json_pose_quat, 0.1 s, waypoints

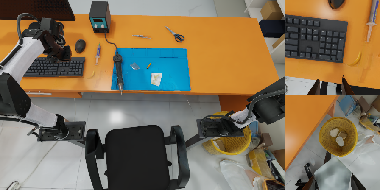R 117 -632 81, 12 -19 -98, -81 -59 1, 50. L 333 378 152, 33 3 -94, 12 -99 0, 29. Camera -185 15 841, 42 -2 -91, -2 -100 1
{"right": {"position": [0.117, -0.632, 0.081], "rotation": [0.056, 0.885, -0.451, 0.096], "gripper": 0.050}, "left": {"position": [0.333, 0.378, 0.152], "rotation": [0.007, -0.984, -0.058, -0.167], "gripper": 0.029}}

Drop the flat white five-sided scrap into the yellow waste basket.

{"right": {"position": [0.106, -0.642, 0.074], "rotation": [0.046, 0.882, -0.460, 0.090], "gripper": 0.008}, "left": {"position": [0.334, 0.378, 0.152], "rotation": [0.010, -0.985, -0.053, -0.167], "gripper": 0.030}}
